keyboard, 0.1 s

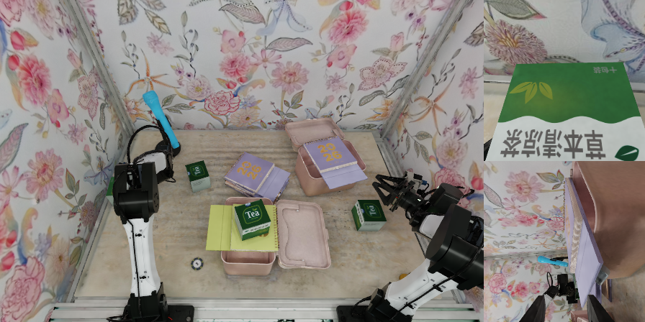R 445 721 500, -61 11 78, 6 99 -9, 33. L -423 840 544, -86 49 -10, -9 5 100, 92. Camera 886, 0 78 63, 100 0 0

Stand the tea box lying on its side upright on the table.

R> x1 L> w1
